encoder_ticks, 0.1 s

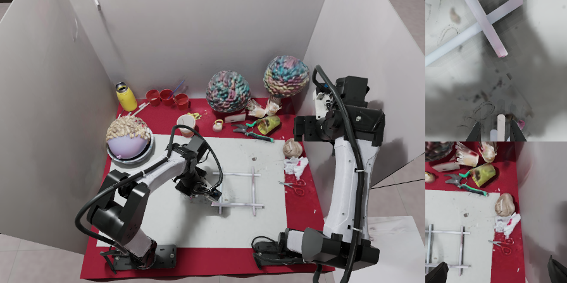R joints -14 78 100 -84 -5 -11, 281 -279 307, 48 -1 -88, -2 -100 0, 92. L joints -32 94 55 -52 13 94, 209 59 33, -12 -18 -98, -82 57 -1, 25. Camera -96 5 931, 49 -1 -87, -3 -100 -1
1888,2940,3182,1096,1987,1928,92,1683,3121,2677,1459,2192,3114,25

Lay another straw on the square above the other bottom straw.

1888,2940,3182,1096,1987,1928,92,1676,3122,2656,1473,2177,3100,24
